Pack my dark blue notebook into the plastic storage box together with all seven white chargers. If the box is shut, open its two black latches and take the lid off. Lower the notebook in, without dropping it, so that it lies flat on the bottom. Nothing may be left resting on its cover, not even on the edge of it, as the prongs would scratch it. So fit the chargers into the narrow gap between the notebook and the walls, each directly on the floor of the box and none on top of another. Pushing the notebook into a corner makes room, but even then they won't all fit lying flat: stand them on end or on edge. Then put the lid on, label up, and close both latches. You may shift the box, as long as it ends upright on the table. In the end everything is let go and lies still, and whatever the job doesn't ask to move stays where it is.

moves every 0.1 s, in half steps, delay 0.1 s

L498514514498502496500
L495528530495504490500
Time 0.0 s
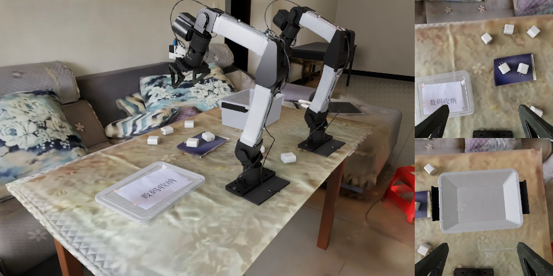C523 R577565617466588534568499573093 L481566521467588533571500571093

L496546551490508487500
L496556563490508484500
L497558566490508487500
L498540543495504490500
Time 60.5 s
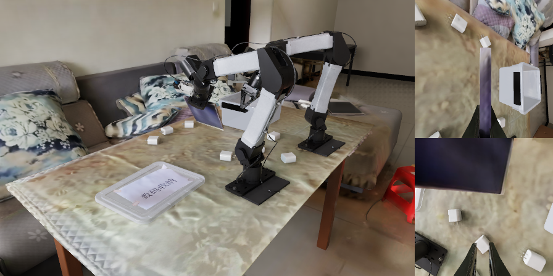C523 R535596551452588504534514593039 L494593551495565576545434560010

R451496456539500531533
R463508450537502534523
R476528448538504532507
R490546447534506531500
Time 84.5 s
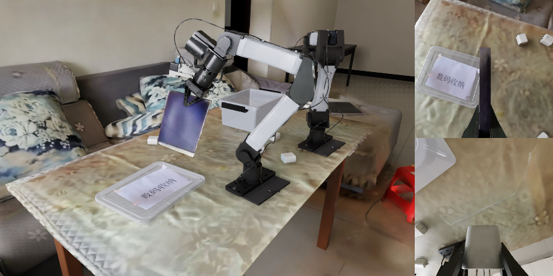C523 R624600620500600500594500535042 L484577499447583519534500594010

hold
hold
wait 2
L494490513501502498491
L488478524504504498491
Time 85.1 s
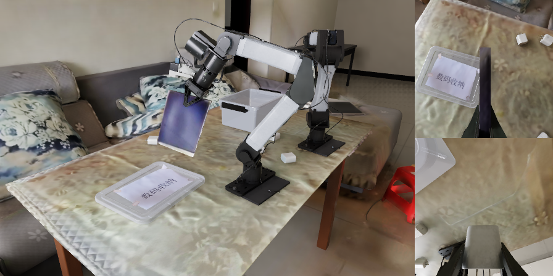C523 R624600621500600500594500535042 L484577499447583519534500594010

L473454559510508498491
L464428588518510500491
L469430597521508500491
L479442590523506498491
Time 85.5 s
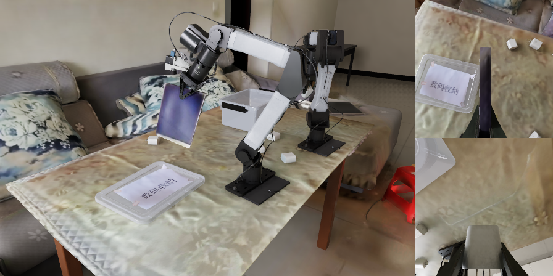C523 R624600621500600500594500535042 L478571511450582527540495591010

L485450585521504497491
L489462559517502499491
L492464564517502499491
L493462573518504497491
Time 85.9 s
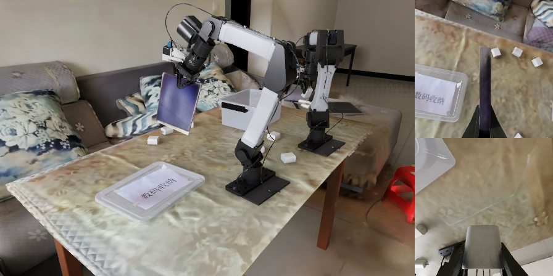C523 R624600621500600500594500535042 L477567521452581534543488590010

L491458587520506498491
L491466566515504497491
L500470568515504497491
L503466576517506496491
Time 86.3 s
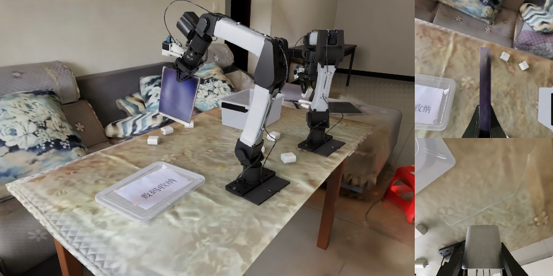C523 R624600621500600500594500535042 L476564533455580541546481587010

L506464589520508496491
L503470568515504497491
L508474567515504495491
L514472575516506493491
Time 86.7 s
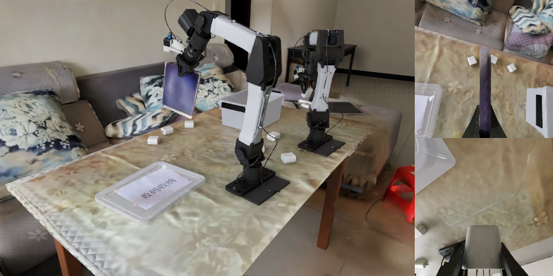C523 R624600621500600500594500535042 L477561544459578547549475584010

L516468590518508494491
L511474570515506495491
L517478570515504495491
L523476575516504493491
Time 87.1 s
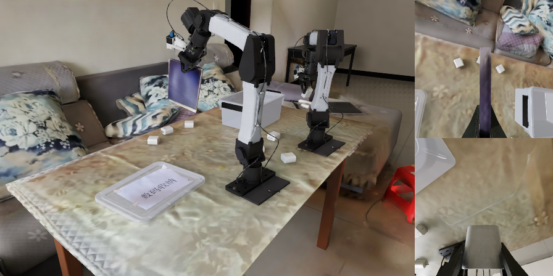C523 R624600621500600500594500535042 L480560556463577553551469580010

L530474588518508492491
L519478567514504493491
L522480564514504493491
L530478570515506492491
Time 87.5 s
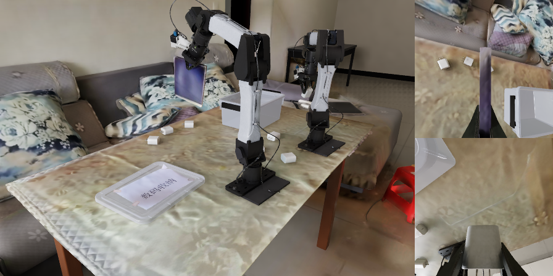C523 R624600621500600500594500535042 L484559567468575557552464577010

L538476585518508492491
L531480566514506493491
L533486563513506490491
L538484567513506490491
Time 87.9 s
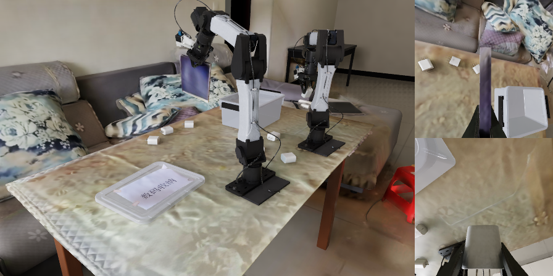C523 R624600621500600500594500535042 L489559578473573562554458573010

L547482580515508489491
L539484562513506490491
L540486561512506489491
L545484562512506489491
